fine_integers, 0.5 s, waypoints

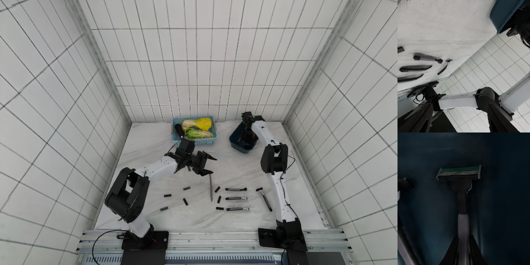R 540 -261 19, 14 -16 -98, -68 -74 2, 12. L 297 -5 154, 7 -86 -50, 70 -32 64, 62. Camera -118 61 892, 65 0 -76, 0 -100 -1
53958,-26139,1941,28275,-10963,2946,1192,29748,-509,15428,19450,8432,-3998,6158

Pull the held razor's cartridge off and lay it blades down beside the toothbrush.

54308,-26126,1856,28278,-10980,3073,0,29747,-509,15428,19467,8431,-4003,6216
